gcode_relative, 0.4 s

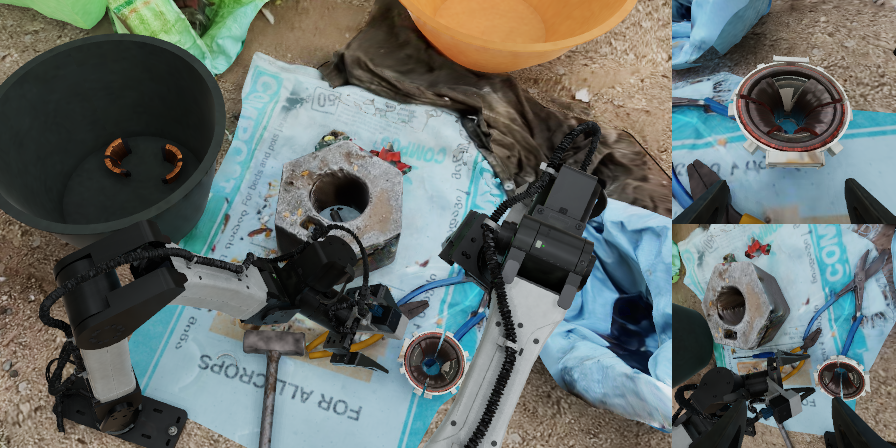R 277 -202 285, 38 36 -85, -17 -88 -44, 61. L 219 -133 55, -1 -85 -53, -99 6 -9, 82. Camera -134 -162 1051, 46 15 -87, 32 -95 0

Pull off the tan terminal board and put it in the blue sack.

T1 G91 G1 X0.0 Y0.0 Z0.0 A0.0 B0.0 C0.0 S59.8
T2 G91 G1 X0.2 Y0.0 Z0.4 A0.0 B0.0 C0.0 S82.3
